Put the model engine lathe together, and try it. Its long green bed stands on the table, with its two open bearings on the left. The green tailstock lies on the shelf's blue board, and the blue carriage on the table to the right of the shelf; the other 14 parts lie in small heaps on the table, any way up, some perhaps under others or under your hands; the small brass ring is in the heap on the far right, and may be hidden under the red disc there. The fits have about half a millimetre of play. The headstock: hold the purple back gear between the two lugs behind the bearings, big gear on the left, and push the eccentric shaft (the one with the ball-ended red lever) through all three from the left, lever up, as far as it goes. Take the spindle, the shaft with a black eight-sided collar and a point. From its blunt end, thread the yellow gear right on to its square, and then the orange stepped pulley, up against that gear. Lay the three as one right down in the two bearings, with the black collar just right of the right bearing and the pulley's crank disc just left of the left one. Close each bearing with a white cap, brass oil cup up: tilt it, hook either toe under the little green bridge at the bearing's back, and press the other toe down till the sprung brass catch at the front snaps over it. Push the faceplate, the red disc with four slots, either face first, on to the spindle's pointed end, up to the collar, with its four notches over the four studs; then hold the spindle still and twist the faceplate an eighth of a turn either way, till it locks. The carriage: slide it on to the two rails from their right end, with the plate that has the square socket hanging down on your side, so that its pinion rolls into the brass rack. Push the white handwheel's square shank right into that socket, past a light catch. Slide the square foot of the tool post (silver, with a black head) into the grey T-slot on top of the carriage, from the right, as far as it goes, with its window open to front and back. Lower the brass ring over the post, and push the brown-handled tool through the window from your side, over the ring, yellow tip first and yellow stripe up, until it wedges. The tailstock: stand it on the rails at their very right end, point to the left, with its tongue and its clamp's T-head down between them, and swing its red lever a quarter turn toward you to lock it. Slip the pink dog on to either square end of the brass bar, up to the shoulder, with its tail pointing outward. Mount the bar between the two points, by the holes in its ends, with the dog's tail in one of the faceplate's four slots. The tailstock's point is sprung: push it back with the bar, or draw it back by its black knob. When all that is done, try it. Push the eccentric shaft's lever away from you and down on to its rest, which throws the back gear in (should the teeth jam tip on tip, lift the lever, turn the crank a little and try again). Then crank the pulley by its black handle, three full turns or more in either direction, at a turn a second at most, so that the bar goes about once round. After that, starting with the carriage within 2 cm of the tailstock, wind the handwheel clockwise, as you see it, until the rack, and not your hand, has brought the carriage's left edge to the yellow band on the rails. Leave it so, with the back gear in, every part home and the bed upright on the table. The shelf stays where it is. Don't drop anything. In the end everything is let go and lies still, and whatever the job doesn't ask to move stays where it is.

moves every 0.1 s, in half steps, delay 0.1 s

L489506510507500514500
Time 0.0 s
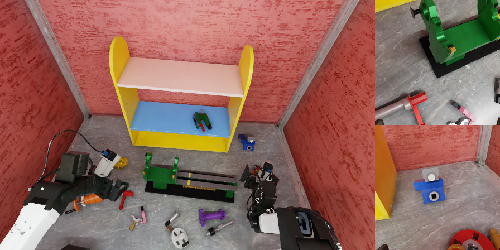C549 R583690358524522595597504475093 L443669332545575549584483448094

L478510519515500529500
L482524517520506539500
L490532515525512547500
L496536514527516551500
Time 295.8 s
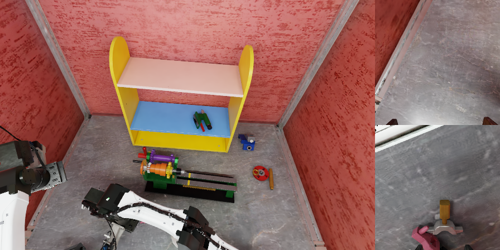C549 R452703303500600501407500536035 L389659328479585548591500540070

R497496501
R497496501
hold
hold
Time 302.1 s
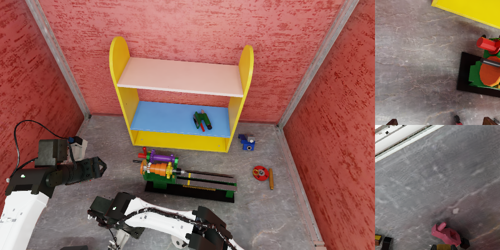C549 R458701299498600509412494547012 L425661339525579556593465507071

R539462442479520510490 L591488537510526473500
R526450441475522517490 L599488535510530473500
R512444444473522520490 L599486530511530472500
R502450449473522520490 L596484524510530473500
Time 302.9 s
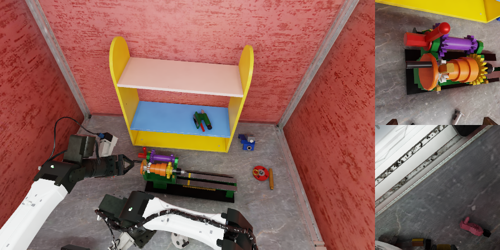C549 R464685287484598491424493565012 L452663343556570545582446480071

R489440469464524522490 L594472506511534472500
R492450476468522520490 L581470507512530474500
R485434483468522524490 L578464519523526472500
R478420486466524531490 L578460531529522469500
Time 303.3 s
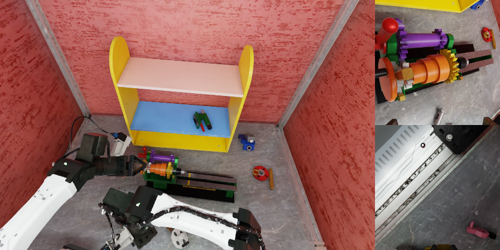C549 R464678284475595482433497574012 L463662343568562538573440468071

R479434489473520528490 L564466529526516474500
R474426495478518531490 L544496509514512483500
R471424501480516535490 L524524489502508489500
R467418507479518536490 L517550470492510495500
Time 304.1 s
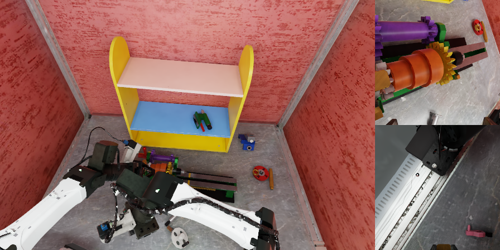C549 R462662287454585475450498587012 L469671341573559533568435465071

R468400532487518546490 L514476500508506491500
R468396534489518547490 L513478499508506491500
R468400534490516546490 L512480500507504493500
R471396538493516548490 L507486500505504496500
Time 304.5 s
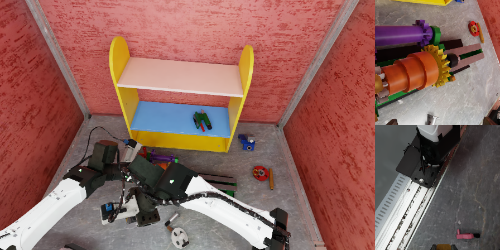C549 R462653292442578478460496592013 L470670341575557533566435463071

R472390544494516551490 L504494500
R473392542495516549490
R476392549495516552490
R478390553495516552490
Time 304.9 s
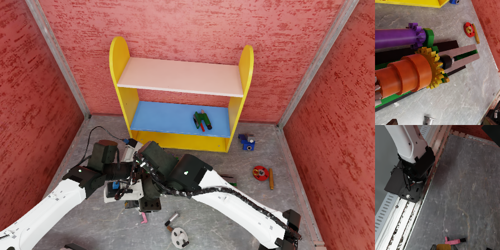C549 R461641301427567485474494596013 L471668341576555533564434461071

R479398551495514549490
R483404556495514549490
R483408560492514550490
R485414557494512546490
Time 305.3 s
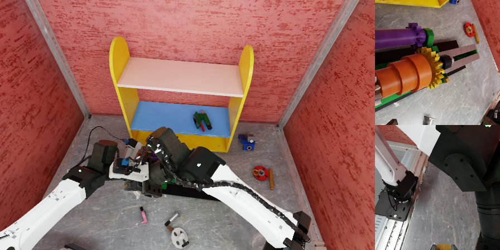C549 R461631310416554493488494599013 L471668341576555533564434461071

R489420565491512547490
R493426569490510548490
R495432563491508544490
R501440569488508545490
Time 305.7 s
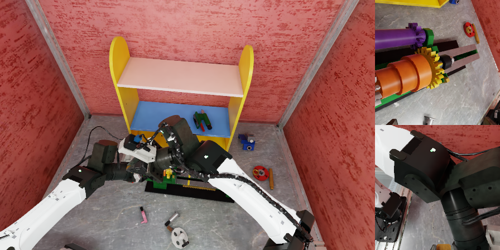C549 R462626323409542500501502600013 L471668341576555533564434461071

R503444569487504546490
R506456565487502542490
R516466565487500539490
R519472562484496540490
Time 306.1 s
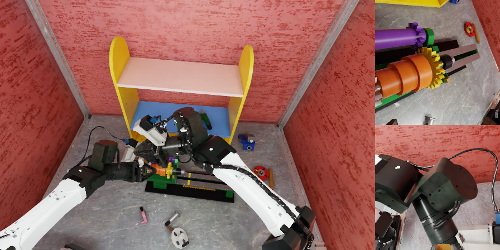C549 R465623334404529504508513599013 L471669341576555533564434461071

R521484556485494535490
R529500552484492532490
R535512546483488530490
R535522539483486527490
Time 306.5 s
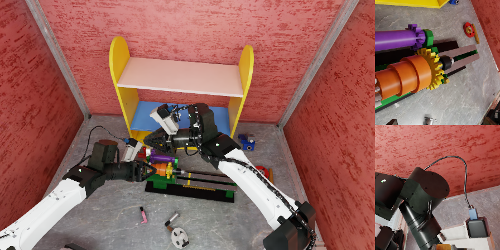C549 R472625343402519504509528596013 L471668341577555533564434461071

R541530533484486525490
R543538525487484525490
R548550521486484522490
R532532513495486518490
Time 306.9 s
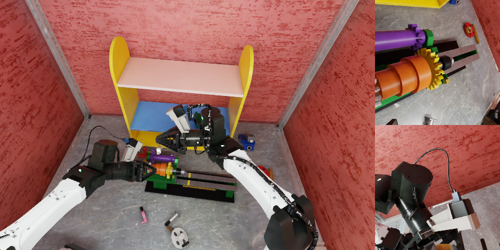C549 R480632349401511501506542590013 L471668341577555533564434461071

R529534514498492518490
R532540513500496519490
R542560520495500518490
R535542520500500514490
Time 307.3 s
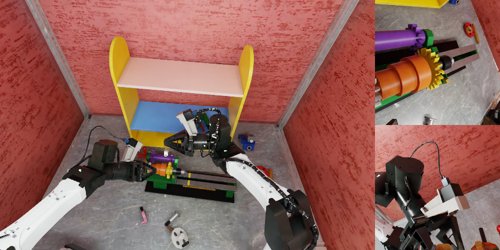C549 R486640351400505502504550586013 L471668341576555533564434461071

R526544522502506516490
R520550517503512518490
R521564518501516520490
R517576518496514514490
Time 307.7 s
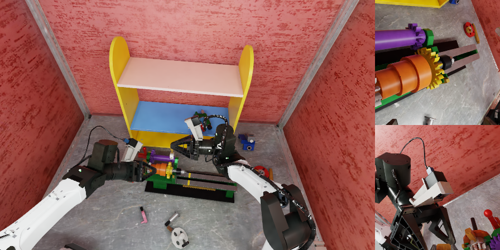C549 R490649353400501506505556582013 L471668341576555533564434461071

R511566512498510511490
R506552502503506507490
R502544497504504505490
R502540497505502503490
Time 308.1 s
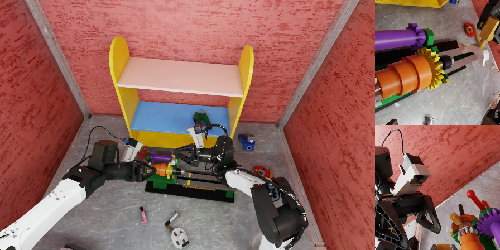C549 R491659355401500510508563578012 L471668341576555533565434461071

R501538498505502503490
R501536498505500503490
R501534498505500503490
R501530498506500502490
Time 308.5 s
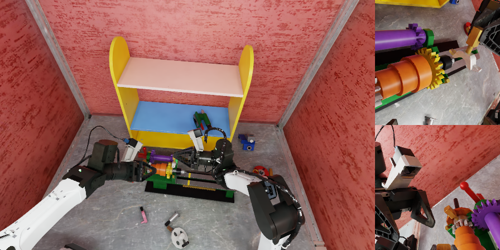C549 R491664355401501511509565576012 L471668341576555533565434461071

R502528497506500502490
R502528497
R502532497504500500490
R500528496
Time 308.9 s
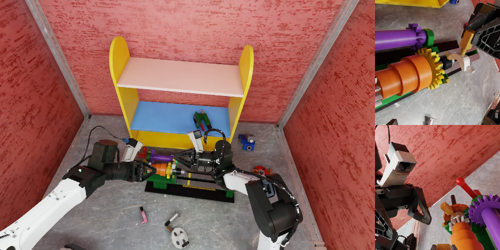C549 R491667355401502511509566575012 L471668341576555533565434461071

R500520496508500503490
R500516496508500503490
R502516497508500503490
R502516497508500503490
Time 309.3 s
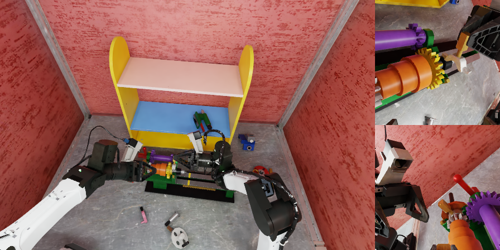C549 R491667355401502511509566574012 L471668341576555533565434461071

R502516497508500503490
R499512497508500503490
R501500498509500504490
R500488500509500504490
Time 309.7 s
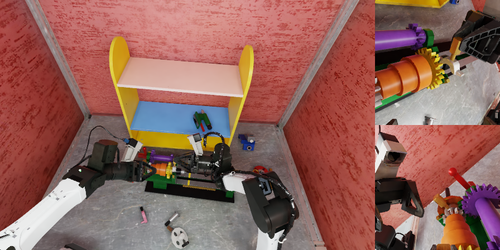C549 R491671354401502511509566574012 L471668341576555533565434461071

R500488500508500503490
R500494500
hold
hold
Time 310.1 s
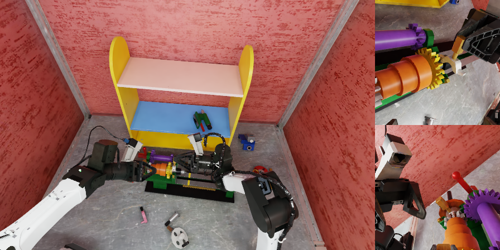C549 R491669354401500511508564577012 L471668341576555533565434461071

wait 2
R502500504500502500490
R506500509501502503490
R505500508
R505500508
R503500507
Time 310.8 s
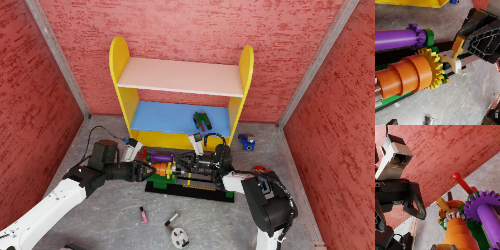C549 R491669354401499511508563577012 L471668341576555533565434461071

R506500506
R504500505
R504500505
R504502505
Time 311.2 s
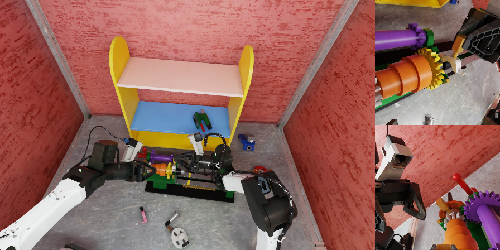C549 R491669355401499511508563577012 L471668341576555533565434461071

R502502504
hold
hold
hold
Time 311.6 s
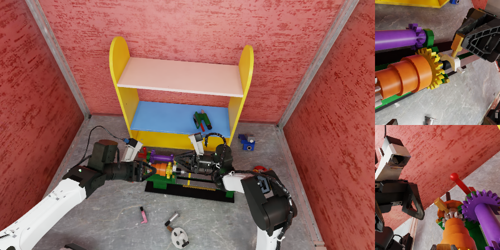C549 R492670355401499511508564577012 L471668341576555533565434461071

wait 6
R500502500
R500506500
R500510500
R500514500
R500514500
R498512499
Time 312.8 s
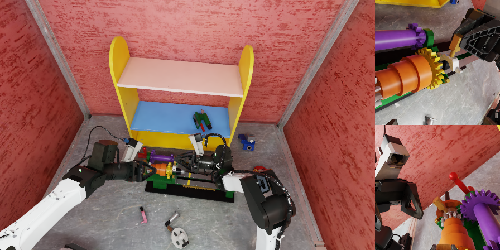C549 R492671355401499511508563577012 L471668341576555533565434461071

R497510498
R495510497
R495512497
R495512497
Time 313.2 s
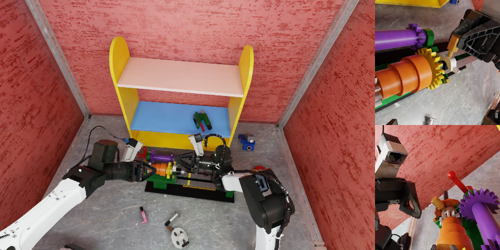C549 R491671356401499511508563577012 L471668341576555533565434461071

R498514496501500498490
R501514498504500498490
R499514497
R498512496
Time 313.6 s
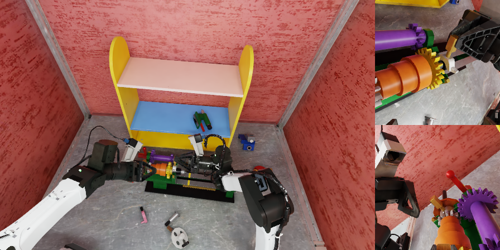C549 R491672356401499511508562578012 L471668341576555533565434461071

R499510494
R499508494
R499508494
R499508494
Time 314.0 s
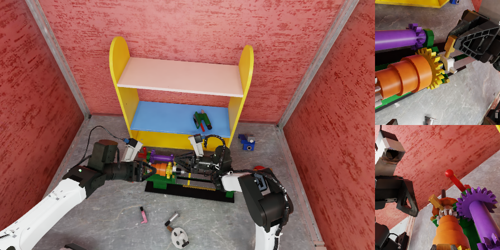C549 R491673356401499511508562578012 L471668341576555533565434461071

R499508494
R500508496
R499506497
R499506497
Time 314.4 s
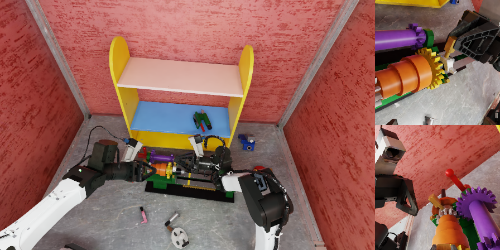C549 R492673356401499511508561579013 L471668341576555533565434461071

R499506497
R500506500
R500506500
R500506500
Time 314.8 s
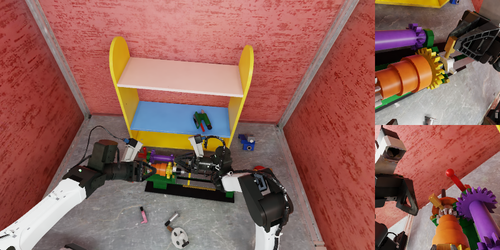C549 R492673355401499511508560579012 L471668341576555533565434461071

R500506500
R500506500
R500506500
R500506500
R500504500504500498490
R502504501511500498490
R499506497527500496490
R498506492537500495490
R496508488542500494490
R498508489545500493490
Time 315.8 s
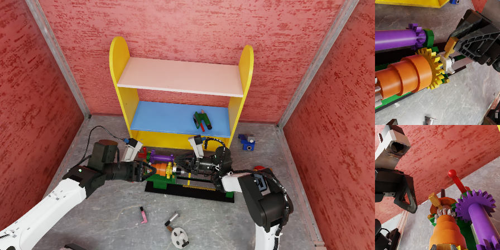C549 R492673355401498511509550586012 L471668341576555533565434461071

R499508487543500492490
R500510486540502493490
R498508484538502493490
R498508484536504492490
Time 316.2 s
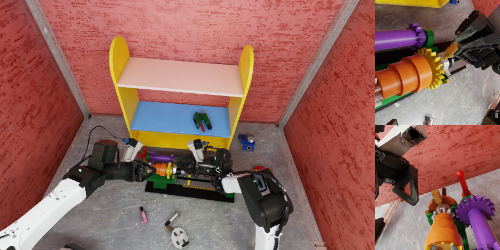C549 R491673353400498510509526596013 L471668341576555533565434461071

R499510487533504493490
R499512487531504492490
R499512487531502492490
R499512487531502492490
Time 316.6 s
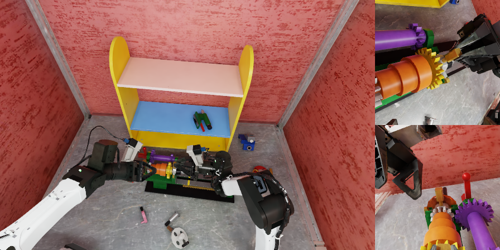C549 R491674351401498510510508599013 L471668341576555533565434461071

R499514490523502493490
R500514493518502495490
R500514496510502495490
R500516496508502495490
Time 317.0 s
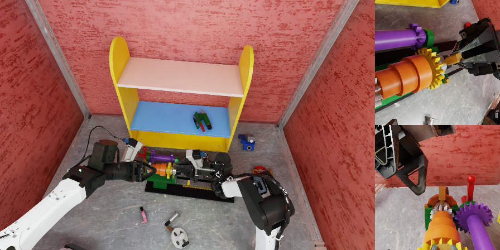C549 R491674349401498510510498599013 L471668341576555533565434461071

R500516496508502495490
R500516496508500495490
R499516497508500495490
R499516497508500495490
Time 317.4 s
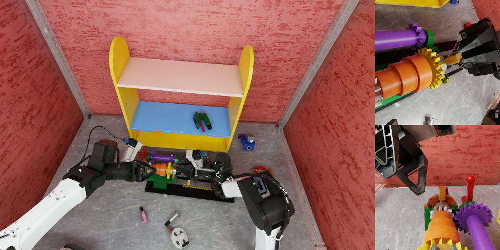C549 R491674349401498510511497599012 L471668341576555533565434461071

R500516496508500495490
R500516496508500495490
R499516497508500495490
R499516497508500495490
R499516497508500495490
R500516496508500495490
R500516496508500495490
R499516497506500494490
R500516496506500494490
R503508499504500498490
R505500503500500500490
R505500503500500500524
R502500501500500500524
R500500500500500500519
R499492502
R499488502
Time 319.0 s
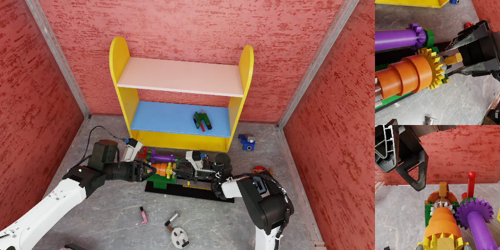C549 R491676349401499511511497599035 L471668341576555533565434461071

R499488502
R499488502
R499488502
R499488502
R501488503
R501488503
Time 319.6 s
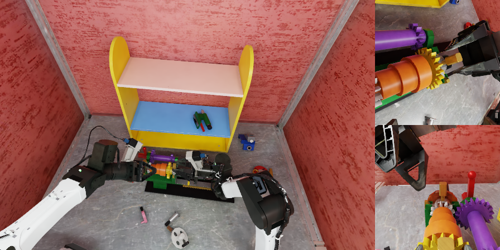C549 R491676349401499511511498599035 L471668341576555533565434461071

R499488502
R499488502
R499488502
R499488502
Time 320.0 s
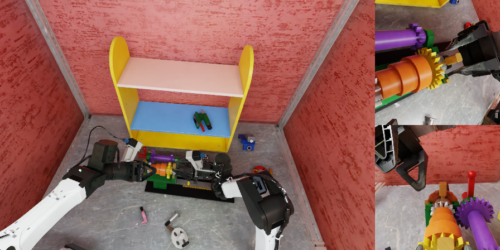C549 R491676349401499511511499599035 L471668341576555533565434461071

R499490502
R500490500
R500492500
R500494500
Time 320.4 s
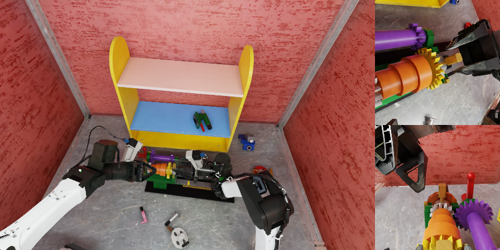C549 R491675350401498510511498599035 L471668341576555533565434461071

R500494500
R500494500
R500496500
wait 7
R509498489502494501500
R519496481504490500500
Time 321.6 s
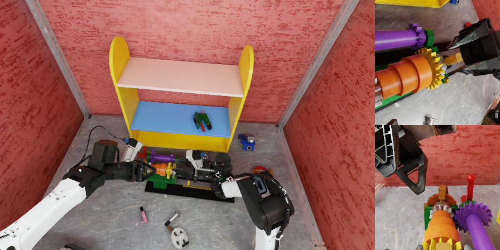C549 R491674349401498510511497599035 L471668341576555533565434461071

R538514489493496496500
R555534500481502493500
R566550504468514487500
R568562505457520482500
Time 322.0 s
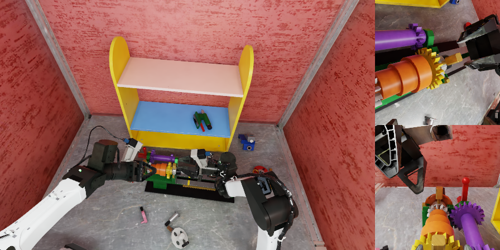C549 R498674351401498513513498599035 L471668341576555533565434461071

R565558506453526481500
R563552509454532480500
R561560520452536479500
R561570527450538478500
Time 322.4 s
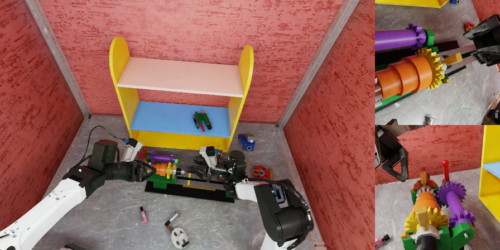C549 R507674354404508527528511596035 L471668341576555533565434461071

R563578531449540476500
R563578531449540476500
R565570528451540476500
R568560524456540476500
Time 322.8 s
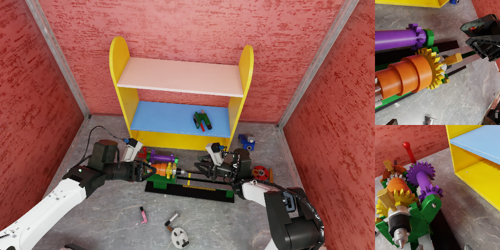C549 R516681359413524542548526584035 L471668341576555533565434461071

R571556519459540476515
R575558513459540476515
R579558506460540474508
R583556501460538474500
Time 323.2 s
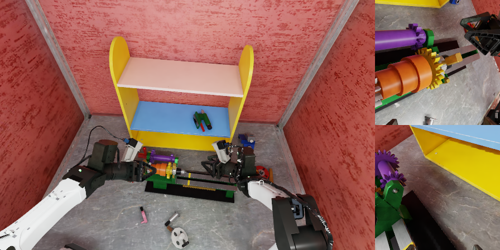C549 R527686363426541554567532567049 L471668341576555533565434461071

R584552495461538472500
R586550489462538471500
R587546482461536468500
R591544477461536468500
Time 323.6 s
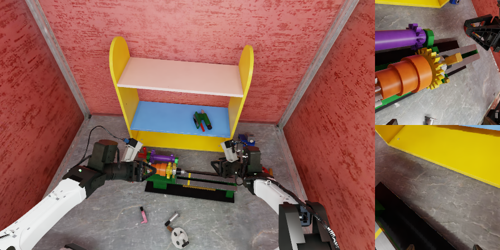C549 R539690363444558559582531548049 L471668341576555533565434461071

R594540475461534468500
R596540469459534467500
R596538464458532466500
R596534462458530466500
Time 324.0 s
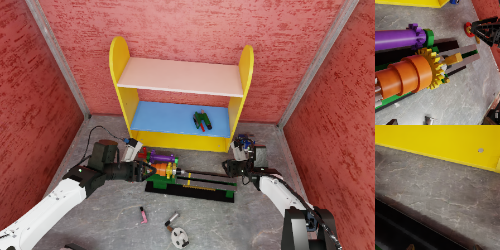C549 R553692363465573558593523527049 L471668341576555533565434461071

R596528457456528465500
R596528455453526465500
R594528453451526466500
R593534451447526468500
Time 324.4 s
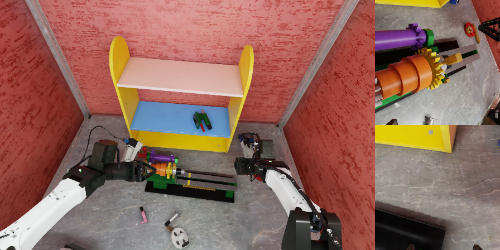C549 R567690361487584552599509510049 L471668341576555533565434461071

R587542449445524472500
R578542448445522474500
R563538450451518480500
R547532464461514487500
